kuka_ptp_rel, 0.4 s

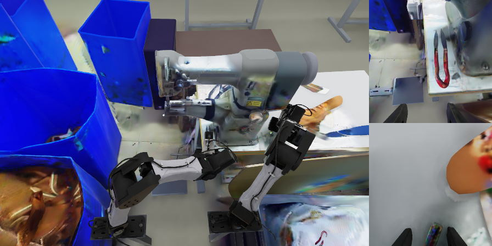R joints -38 123 79 -10 -12 -10, 436 -523 15, 59 -19 -78, -39 -92 -7, 39. L joints -68 111 74 -23 -43 -51, 277 -135 82, 77 -7 -63, -10 -100 -1, 44. Camera -121 -22 891, 56 -3 -83, -5 -100 0

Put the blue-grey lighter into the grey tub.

R: PTP_REL {A1 0.07, A2 0.05, A3 0.01, A4 -0.31, A5 0.07, A6 0.05}
R: GRIP(3.8)
L: GRIP(44.2)
